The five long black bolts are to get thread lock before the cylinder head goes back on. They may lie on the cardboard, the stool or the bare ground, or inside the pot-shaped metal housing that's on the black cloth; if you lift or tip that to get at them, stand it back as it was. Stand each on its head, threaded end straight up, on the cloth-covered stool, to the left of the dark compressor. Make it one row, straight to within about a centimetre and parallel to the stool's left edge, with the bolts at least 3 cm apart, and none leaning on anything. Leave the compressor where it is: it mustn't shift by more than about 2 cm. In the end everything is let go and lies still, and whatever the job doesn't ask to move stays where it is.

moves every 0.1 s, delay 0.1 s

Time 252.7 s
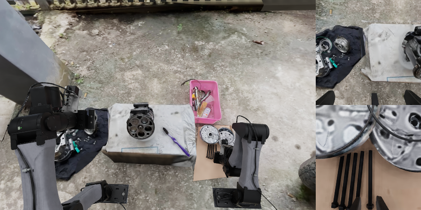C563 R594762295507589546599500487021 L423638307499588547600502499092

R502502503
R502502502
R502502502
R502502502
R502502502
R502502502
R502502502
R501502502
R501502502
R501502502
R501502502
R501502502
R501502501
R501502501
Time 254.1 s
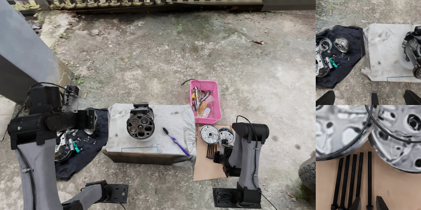C563 R594763296507588546599499486021 L423638307499588547600502499092

hold
hold
hold
hold
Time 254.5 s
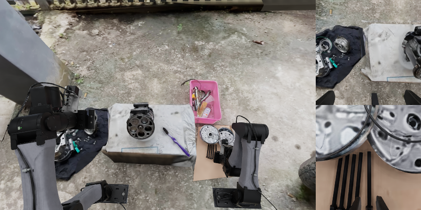C563 R594763296508588546599499485021 L423638307499588547600502499092

hold
hold
hold
R502506500499498499500 L501500500
R503511500498497498500 L501500501
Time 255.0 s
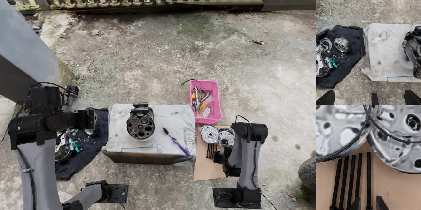C563 R595763296508588547599499485021 L423638307499588547600502499092

R503515499497497498500 L503499502501501500500
R503516497497497498500 L505499503
R503515496497497498500 L508497505502502499500
R502514496497497498500 L511496507503502498500
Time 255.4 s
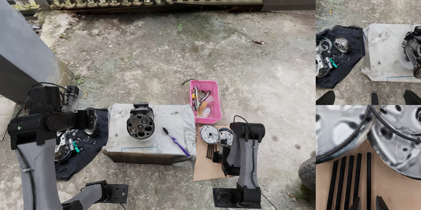C563 R595768296508589545599498486021 L423638308500588547600502498092

R502511499498498498500 L515494509503503498494
R502510500 L518493511504503497494
R503509498 L521491513506504497493
R502509497 L523488515507504496500
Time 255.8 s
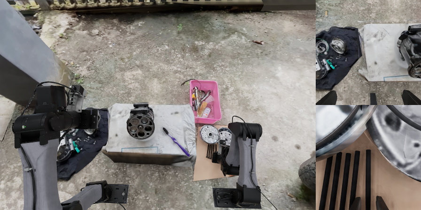C563 R595772296509590544599497487021 L428638308502588547600500495086

R502505498499498499479 L526486516508505495492
R502504499499498499479 L528484516508505494494
R503504497498499499493 L530483516508506494492
R503504497498499499494 L532482516508506493495
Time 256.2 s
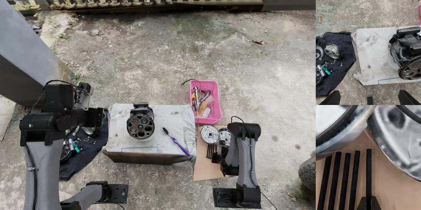C563 R595772296508589545599497487007 L435636311507586550599498489077

R502504496497498499494 L533482514508506493492
R502504496497498499494 L534482513508506492495
R500495492497500500494 L534482512508506492493
R498487488497501501494 L534482511508506492495
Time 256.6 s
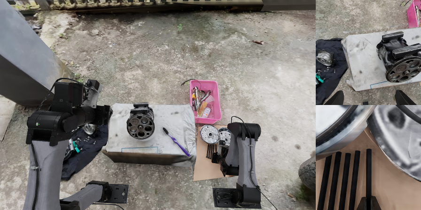C563 R595772296508589545599497487007 L444634313514584552598494482068

R498474483497501501494 L534482510507506491493
R499463480 L535481509507506491495
R500451497504500500494 L535480509507506491493
R500447512510499500494 L535480507507507491500
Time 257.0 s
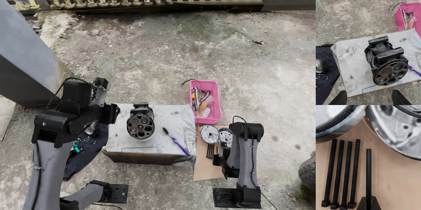C563 R594766291508590543599498486007 L453632314522581554596490476059

R496444530516497499494 L535480506507507491494
R492444541519494498494 L535480505506506491500
R482444545520490498494 L536480503506507490494
R474443542520487498494 L536480503506507490500
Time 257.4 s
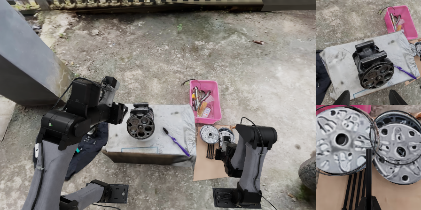C563 R593748303508580560599499489007 L462629313530579554594486469052

R465443533519484499494 L536480501505507490495
R459442528519482498494 L536479500505507490500
R454440521519481499494 L536479499505507490500
R450439516519480499494 L536479498505507490500
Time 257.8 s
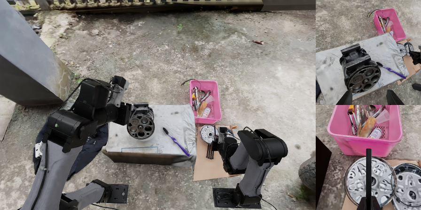C563 R579726317495561579600499507007 L472626312539575553590480461046

R448438511520481500494 L535479497505507490500
R446438507520481500494 L535479496504507489500
R445437503520481501494 L533481496504506490500
R446434502520482502494 L533482497503506490500
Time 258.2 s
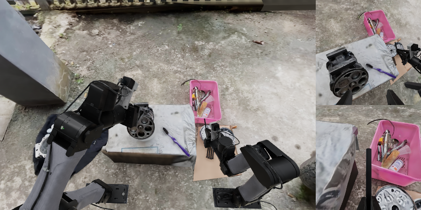C563 R562710321478546586597498525007 L479624309546573551587476456046

R446430502521482503494 L531484498503506491500
R444427501522483504494 L530485500502505492500
R443425498522483505494 L527487500502505493500
R443424494521483506494 L525487500502505493500
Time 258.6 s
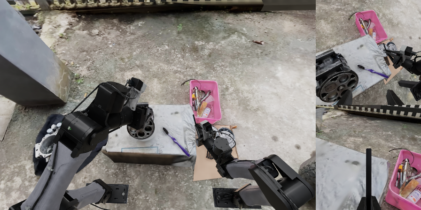C563 R541688320457526587589496545007 L488623308551571547583472452046

R446421492521485507494 L521489501502504494500
R447418489521485508494 L520490502502504494500
R448417486520486508494 L518491503502503495500
R450416485520487509494 L516492504502503495500
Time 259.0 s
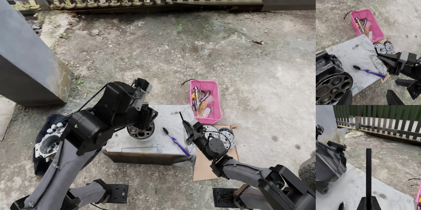C563 R522668316441507581580494559007 L491624307553572545582471450046

R455418484518488509494 L514491504502502495500
R461422484517490508494 L513491504502502495500
R474437487514493506494 L512491503502502496500
R484449490511496505494 L511490502502502496500
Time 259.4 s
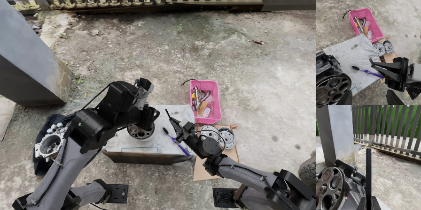C563 R508651313432493573573492567007 L492625308553572544582470450046

R495464494508498503494 L511489502502502496500
R500471496507500502494 L509488502503502495500
R503473497507500502494 L509489501503502496500
R503472497507500503494 L509490501502502496500
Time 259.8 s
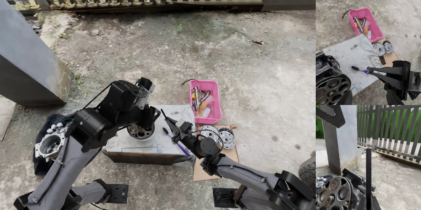C563 R505648311430491571572490569007 L493625308553572544581470450046

R503471497507500504494 L509490501502502496500
R503471497507500504494 L509490501502502496500
R503471497507500504494 L509490501502502496500
R503471497507500504494 L509490501502502496500
R503471497507500504494 L507491501502502496500
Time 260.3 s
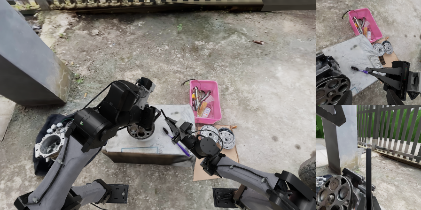C563 R505647311430491571572490569007 L493625308554572544581470450046

R503473498507500503494 L505493501502501497500
R502481498505500502494 L503495501
R501492499 L502497501
L502497501
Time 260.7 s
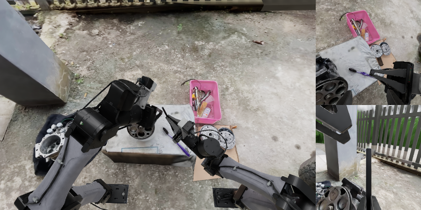C563 R505640311431485571572488568007 L494623308556570544580469449046

L502497501
L501497500
L501497500
L501497500
L501497501
L501497500
L501497501
L501498501
L501498501
L501498500
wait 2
L500498501
hold
L507506504499501501500
L513513507497502502500
L518517510495502503500
L518519512495502504500
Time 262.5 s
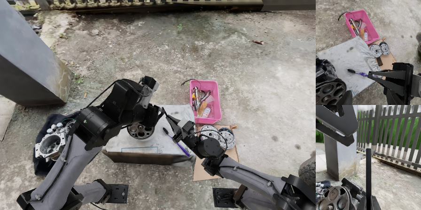C563 R505640311431485571572488568007 L498626310556572542579469448046

L515516510496502503500
L511514507497501503500
L508512505497501502500
L508510505498501502500
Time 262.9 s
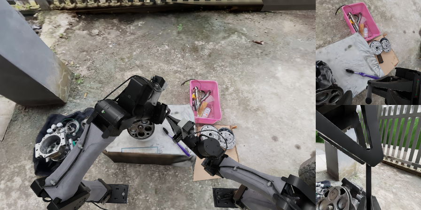C563 R505640311431485571572488568007 L502631312554575538580469448046

L505507504
L503504502
L500501501
hold
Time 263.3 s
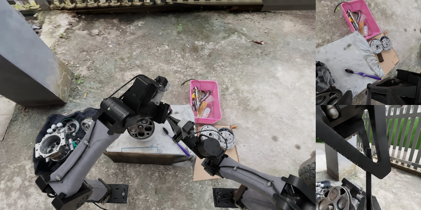C563 R505640311431485571572488568007 L504633313553576536580469448046

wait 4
L499500501500500500460
L499501501500500500460
L499501501500500500474
L499500500500500500493
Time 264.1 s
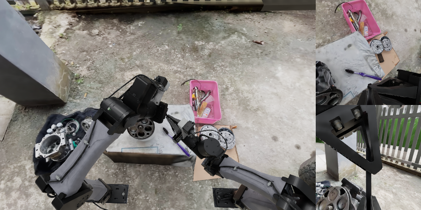C563 R505640311431485571572488568007 L504633313553576536580469448007

L499500500500500500494
L499500500500500500494
R500500500500500500522 L499500500
R500500500500500500522
R500500500500500500517
hold
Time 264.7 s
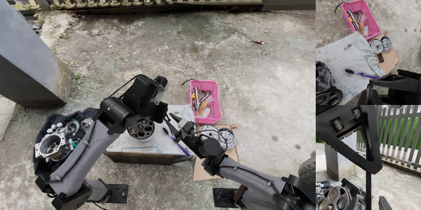C563 R505640311431485571572488568028 L504633313553576536580469448007

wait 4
R503501497
R506501494
R516505487 L497498501500499499494
R525514480 L493496503501498499494
R536532483495503497500 L478490508504494498494
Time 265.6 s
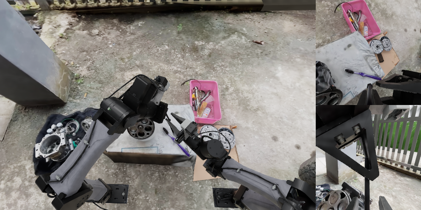C563 R508637308431481570573488568028 L504633313553576536580469448007

R541543490493505496500 L462484515506489498494
R546556507489510494500 L441480520511484498494
R550564521486514494500 L429478521514481499494
R550568526483516494500 L422482522517480501494
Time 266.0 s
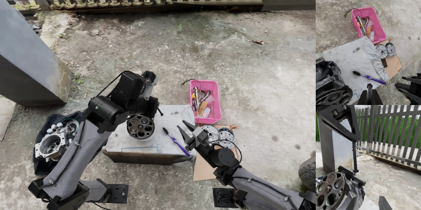C563 R521647306436488576577488563028 L492630318550574545584469457007

R550569526482517495500 L421486526518479504494
R548573525480517496500 L421497530516478507494
R549577524478518496500 L422504533515478510494
R550577520478519497495 L426517534511479512494
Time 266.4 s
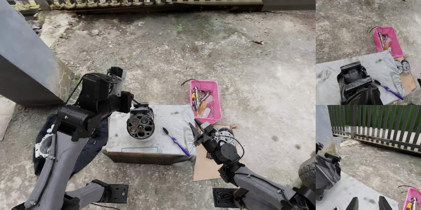C563 R537665315450505587586492550028 L468628326537567564593474473007

R551575516478519498495 L429524535509481514494
R551576512477520499495 L439537535504484514494
R552575508477520499500 L446546535501487514494
R551575501477520500500 L457559537495491514494
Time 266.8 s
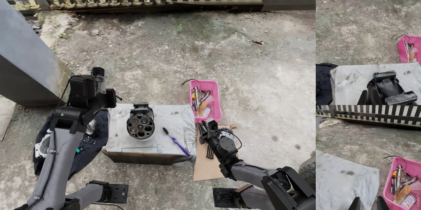C563 R554690323469529591595498533022 L446639336515567572599486492007

R551576495477520500500 L464571539490493513494
R549577486476520500500 L470576538487494511494
R547576480476520500500 L473577536487495510494
R544574471476520500494 L475572530489495508494
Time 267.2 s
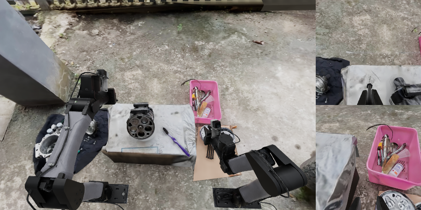C563 R567713322485551585599503516022 L439662348506578562600494498007

R543573464476520500494 L478569524491496507494
R542570456475519500500 L482558515495497506494
R541568451475519499500 L485550508497497505494
R538565448476519499500 L488534504499498504494
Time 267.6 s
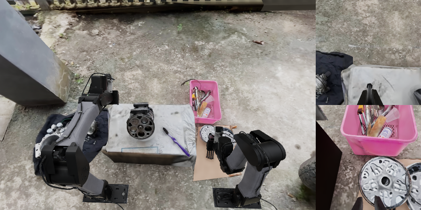C563 R578735313497570571600505499017 L436681354503583555600497500007

R536565445475518498500 L489523503501498504494
R531561451478516498500 L489514502501498504494
R527557460481515497500 L490512500500497504494
R519550473486511497500 L490510499499497504494
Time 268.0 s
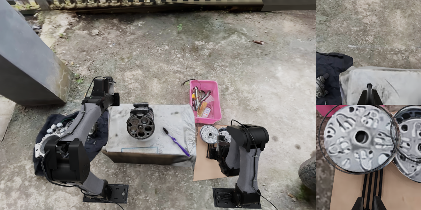C563 R586753301505584554599503486017 L436684355503582557600497499007

R514544478489508497500 L490511497498497504494
R512532480492506497500 L491512496497497503494
R511524480493506497500 L491512495497498503494
R511514479493505497500 L491512495497498503494
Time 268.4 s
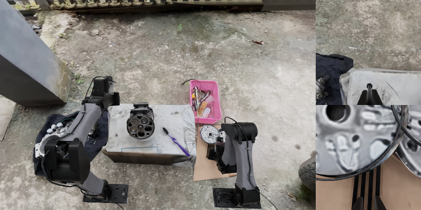C563 R587765300507587548598502482017 L435684356502581558600498500007

R510510479494505497500 L491512495497498503494
R510509478494505497500 L491512495497498503494
R510509478494505497500 L491513495497498503494
R510509477493505497500 L492511496497498503494
